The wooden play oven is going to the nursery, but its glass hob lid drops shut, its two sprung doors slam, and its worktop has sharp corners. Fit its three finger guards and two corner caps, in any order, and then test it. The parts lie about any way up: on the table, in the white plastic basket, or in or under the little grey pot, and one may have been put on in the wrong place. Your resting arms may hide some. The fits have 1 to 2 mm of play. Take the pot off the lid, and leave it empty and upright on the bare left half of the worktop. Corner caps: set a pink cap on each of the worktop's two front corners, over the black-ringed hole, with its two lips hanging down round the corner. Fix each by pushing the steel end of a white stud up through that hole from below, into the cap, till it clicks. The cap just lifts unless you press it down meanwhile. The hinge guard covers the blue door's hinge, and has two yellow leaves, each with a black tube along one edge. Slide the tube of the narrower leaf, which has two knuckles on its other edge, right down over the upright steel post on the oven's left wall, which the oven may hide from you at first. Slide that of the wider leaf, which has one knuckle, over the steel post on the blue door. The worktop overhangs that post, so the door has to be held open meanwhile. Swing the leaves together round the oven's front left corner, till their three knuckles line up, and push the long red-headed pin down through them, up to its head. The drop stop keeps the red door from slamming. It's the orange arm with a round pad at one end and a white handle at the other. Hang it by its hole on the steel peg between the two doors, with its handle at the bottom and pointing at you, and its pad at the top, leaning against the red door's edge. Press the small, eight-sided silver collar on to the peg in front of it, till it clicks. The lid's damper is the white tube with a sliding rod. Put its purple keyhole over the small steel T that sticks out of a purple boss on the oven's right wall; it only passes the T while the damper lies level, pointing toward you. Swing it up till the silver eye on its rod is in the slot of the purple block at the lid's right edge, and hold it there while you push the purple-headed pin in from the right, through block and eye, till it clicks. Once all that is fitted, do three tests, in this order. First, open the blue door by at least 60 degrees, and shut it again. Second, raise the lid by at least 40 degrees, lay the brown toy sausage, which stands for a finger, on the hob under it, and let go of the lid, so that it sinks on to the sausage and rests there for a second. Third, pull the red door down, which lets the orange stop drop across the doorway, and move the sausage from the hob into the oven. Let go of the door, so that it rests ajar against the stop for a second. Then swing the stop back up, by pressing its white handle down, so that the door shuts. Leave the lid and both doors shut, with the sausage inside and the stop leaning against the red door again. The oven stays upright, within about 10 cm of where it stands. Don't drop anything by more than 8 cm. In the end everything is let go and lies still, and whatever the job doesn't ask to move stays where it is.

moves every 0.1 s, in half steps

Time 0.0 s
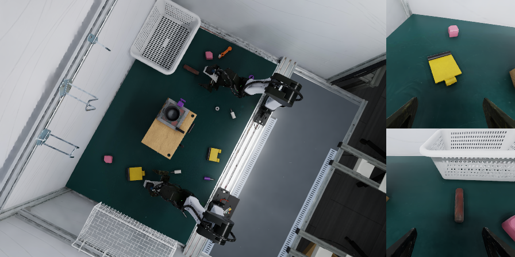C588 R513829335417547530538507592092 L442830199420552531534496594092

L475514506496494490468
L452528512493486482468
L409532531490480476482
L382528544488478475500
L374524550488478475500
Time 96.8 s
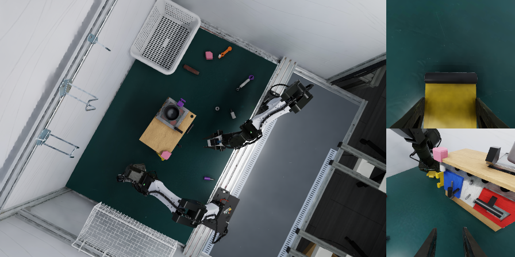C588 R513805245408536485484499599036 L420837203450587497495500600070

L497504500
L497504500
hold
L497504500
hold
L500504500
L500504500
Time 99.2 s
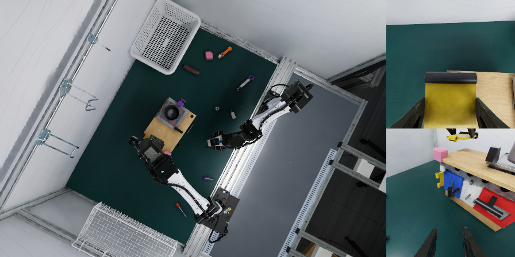C588 R513805245408536485484499599036 L446787245455584530554499584070

L513566501488508489490
L511550503491506492490
L506530506496506496490
L504524507497506497490
L504522507496506496490
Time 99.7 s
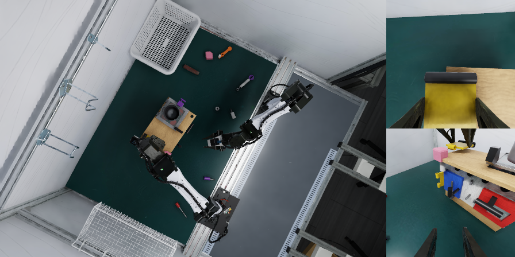C588 R513805245408536485484499599036 L446792244457586528555500584070

L506520506496506496490
L506518506497506497490
L506518506497504497490
L504518504496504499490
L503512503
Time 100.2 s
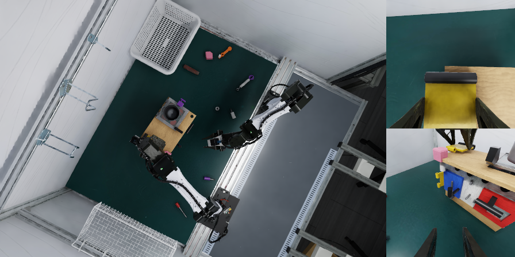C588 R513805245408536485484499599036 L447794245458587528556501583070

L501508501
hold
hold
hold
hold
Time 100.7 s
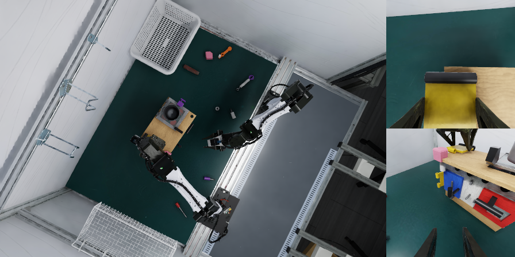C588 R513805245408536485484499599036 L447794245458587528556501583070

L501500499499500499521
L501500499499500499521
L501500499499500499519
hold
hold
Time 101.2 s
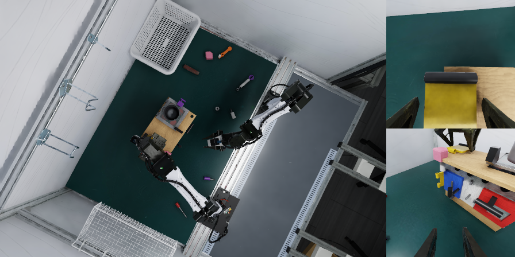C588 R513805245408536485484499599036 L447795245458587527556501583089

hold
L510472496501500499500
L518448493503500497500
L513436490523496497460
L507442487541492495460
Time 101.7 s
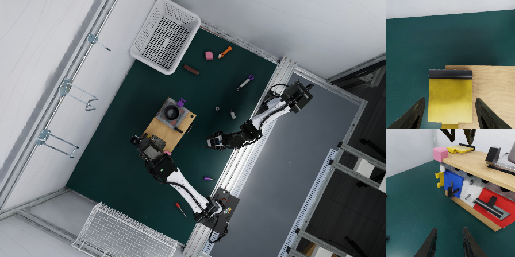C588 R513805245408536485484499599036 L448790244460587530557498582061

L509448456559486488460
L504432426576478487478
L500420425585476487486
L502418441590480487500
L502434475590490484500
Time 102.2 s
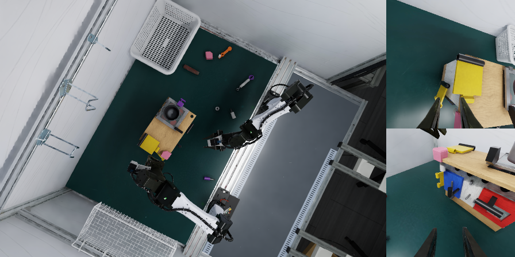C588 R513805245408536485484499599036 L449786227463575554540460583029

L503454489590496482500
L501464504589502480500
L502462510587506482500
L500456517583508486500
L502454518580508489500
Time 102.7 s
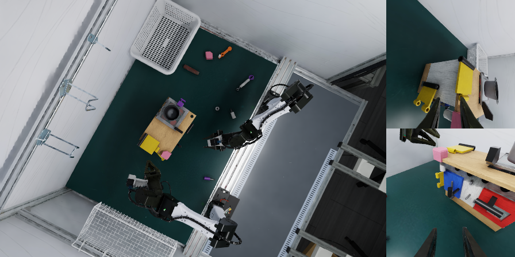C588 R513805245408536485484499599036 L448790224471551581522421558029

L505454518573508493500
L506456517566508495500
L506454514561508498500
L503460511555508498500
L503470508548506496500
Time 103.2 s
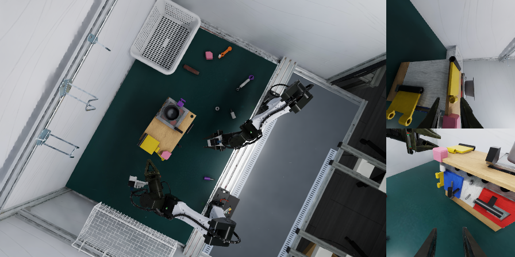C588 R513805245408536485484499599036 L448791226474527593513406531029

L503476506545506496500
L506476503541506498500
L507476501540506499500
L507480501534506497500
L508486500530504498500
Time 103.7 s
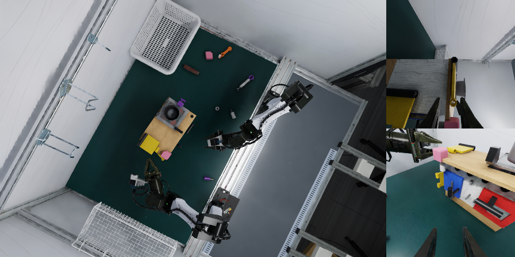C588 R513805245408536485484499599036 L448794228476509597503401510029

L508492497521504498500
L508500497513504498500
L508494497510504501500
L510490496507502504500
L510488496504502504500
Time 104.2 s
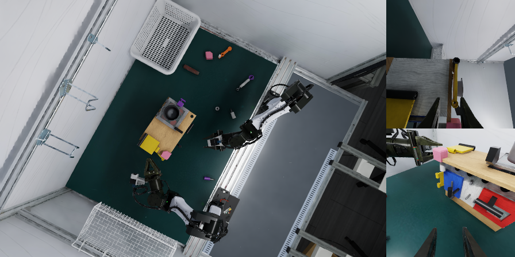C588 R513805245408536485484499599036 L448796228477503597499400503029

L510488496
L510490496
L510490496
L508488497
L506488497
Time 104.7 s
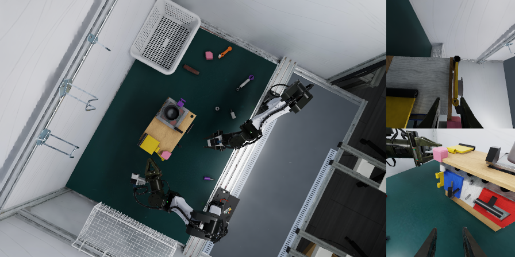C588 R513805245408536485484499599036 L448796228478502597499400502029

L503488497
L503490497
L503490497
L501494499
hold
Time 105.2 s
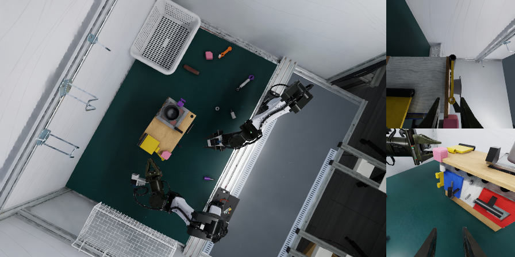C588 R513805245408536485484499599036 L449794227478501598501400501029

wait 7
L490502516501498499500
L484500531501496499500
L481498548
L477496558
L477492561503498503500
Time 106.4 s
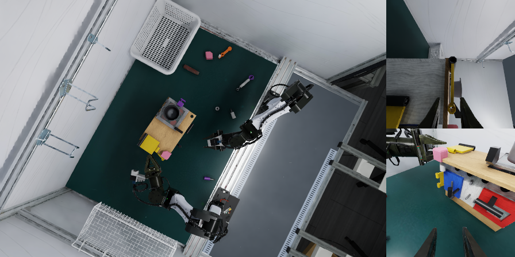C588 R513805245408536485484499599036 L448794233478501598501400501029

L477494558
L481498543501498501500
L488496527
L489496514
L489498512
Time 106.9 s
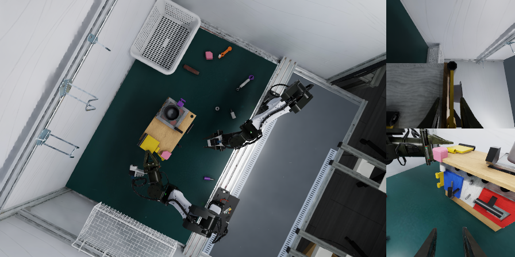C588 R513805245408536485484499599036 L447794238478500598502400501029

L490498513
L492498511
L493498510
L496498507
L497498503
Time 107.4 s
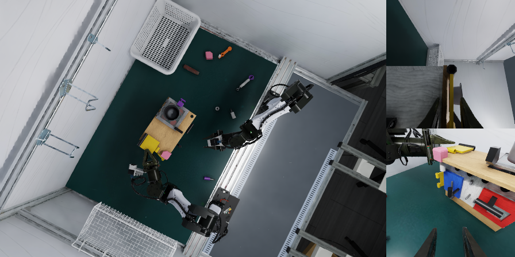C588 R513805245408536485484499599036 L446794239477500597502400500029

hold
L500500500500502500471
L500500500500502500471
L500500500500502500489
L501500499500502500495
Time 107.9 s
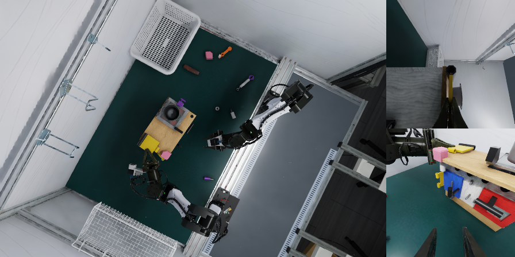C588 R513805245408536485484499599036 L445794239477500597502400500006

L500500500500500500495
L500502500500500500495
L499476496
L497450492
L498452493
L506454494
L507470493
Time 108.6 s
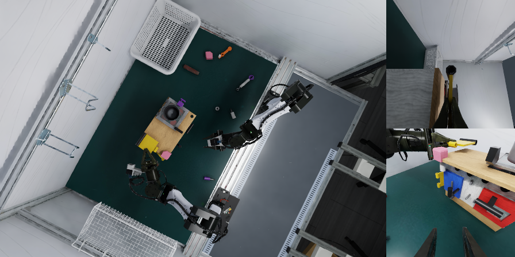C588 R513805245408536485484499599036 L445790240477500597502400500006

L506482494
L506482494
L506480494
L506478494
L503482494
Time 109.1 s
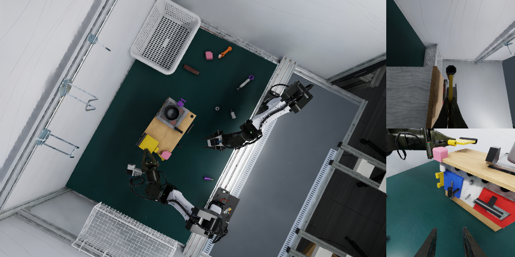C588 R513805245408536485484499599036 L446788239478500598502400500006

L500490497
hold
hold
hold
R462502491497502503500 L528508485489502503495
R423506481494504506500 L559514471479504507495
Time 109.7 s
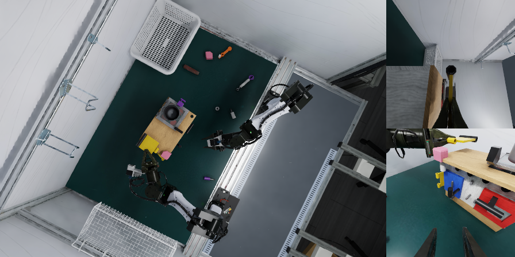C588 R511806245408536485484499599036 L447787238478501598502400502006

R393516475494506506500 L607506447472510523495
R382520478494508506500 L637502433468520536495
R392514479494504506500 L628510434468530550495
R399514480497502506500 L607520444470540560495
R411516486 L574544458471542553495
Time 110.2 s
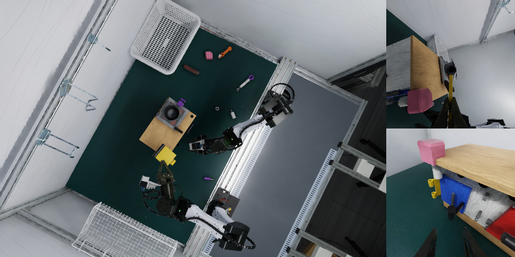C588 R490812241407536490489500599036 L467779226488510599535407514006

R415520490 L556550468472542546495
R443516495499500501500 L542534477479538541495
R467508499 L538522481484536540495
R487500499 L535526484485534536495
R490500499 L532532484485532530495
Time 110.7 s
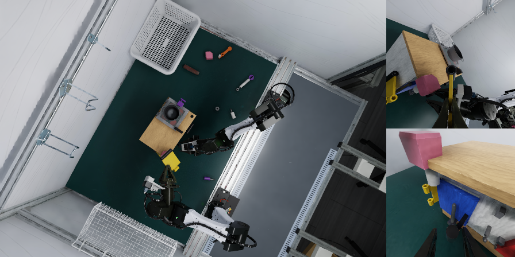C588 R483815240407536491490500599036 L472780221502521598563424515006

R490500499 L532532484488532527495
R490500499 L534530482488532524495
R490500499 L535528484489532526495
R492500500 L536524482488534527495
R493502502500500500464 L539524480486536531495
